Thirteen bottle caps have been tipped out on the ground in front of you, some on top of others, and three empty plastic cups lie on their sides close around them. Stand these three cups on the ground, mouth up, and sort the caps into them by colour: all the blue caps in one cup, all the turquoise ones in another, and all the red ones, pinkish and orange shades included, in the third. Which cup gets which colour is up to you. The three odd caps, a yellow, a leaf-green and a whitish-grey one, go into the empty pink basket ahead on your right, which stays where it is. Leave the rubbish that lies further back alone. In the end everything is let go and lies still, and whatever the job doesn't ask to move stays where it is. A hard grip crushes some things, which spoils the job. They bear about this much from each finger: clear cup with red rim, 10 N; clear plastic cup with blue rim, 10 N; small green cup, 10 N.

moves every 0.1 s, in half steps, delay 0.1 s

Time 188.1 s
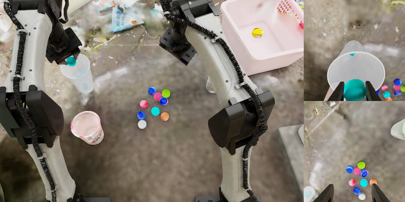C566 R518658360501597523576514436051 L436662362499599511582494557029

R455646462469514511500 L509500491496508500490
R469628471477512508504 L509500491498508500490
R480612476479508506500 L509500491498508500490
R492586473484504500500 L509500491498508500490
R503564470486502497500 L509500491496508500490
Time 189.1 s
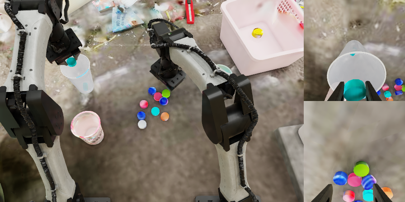C566 R511690355495600506569508428055 L436663362500599511583494556029

R511512469489498493500 L509498493498506500490
R511512469487498493500 L509498493498506500490
R511512467487498493500 L509498493
R511512467487498493500 L505498492
R511512467487498493500 L503498492
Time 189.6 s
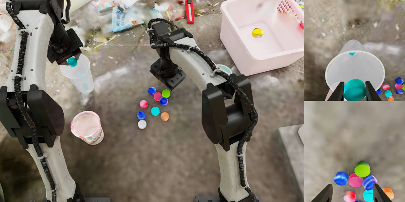C566 R511690355495600507569508428055 L437663362500599511584495554029

R511512467487498493500 L501498492
R511512467487498493500 L501498494
R511512469487500493500 L501496494
R511508471489500493500 L501496494
R508504479490500495500 L501496494
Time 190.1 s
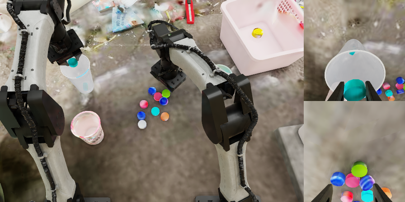C566 R512691353496600504569506428055 L437663361500599510584495554029

R506504482492500495500 L501496494
R505502484494500495500 L500494496
R505502486494500495500 L500494496
R505502486494500495500 L500494496
R505502486494500495500 L500494496
R505502486494500495500 L500494496
R505502486494500495500 L500494496
R503502488 L500494496
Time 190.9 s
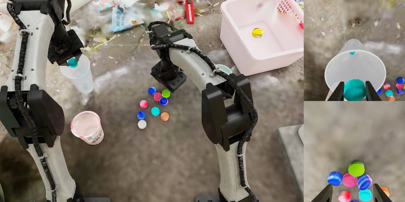C566 R512692352497600502569504428055 L437663361500600510584495554029

R503502492 L500494496
R502502496 L500494496
L500494496
L500494496
L500494496
R501520506504500500500 L501514506504500500490
R497540512506498501500 L501532514508500501490
